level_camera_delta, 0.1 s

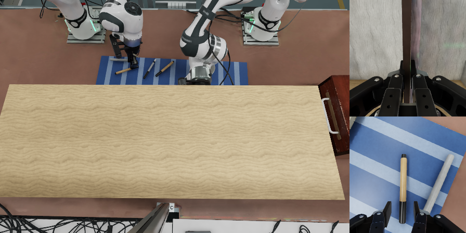R -244 982 641, -23 97 -9, -36 0 93, 40. L 99 747 224, -1 0 -100, 0 100 0, 10. Camera 1034, -1 95 32, 100 1 0

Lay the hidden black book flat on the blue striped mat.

R500500500500500500501 L501483537500500499491
